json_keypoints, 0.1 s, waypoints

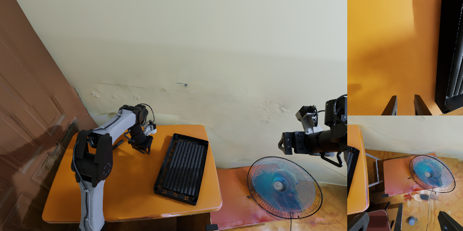R 283 -353 310, 49 -1 -87, 0 -100 1, 92. L 372 193 71, -11 -23 -97, -35 -90 25, 23. Camera -85 34 819, 68 4 -73, 6 -100 0
{"right": {"points": [224.5, -352.4, 414.2, 283.2, -297.0, 309.2, 283.4, -409.0, 309.9]}, "left": {"points": [385.5, 220.2, 187.0, 364.9, 173.3, 76.3, 379.9, 212.0, 65.5]}}

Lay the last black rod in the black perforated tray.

{"right": {"points": [224.4, -352.4, 414.3, 283.0, -296.9, 309.3, 283.2, -408.9, 310.0]}, "left": {"points": [373.8, 283.2, 208.6, 354.9, 245.0, 94.4, 372.8, 282.2, 86.8]}}
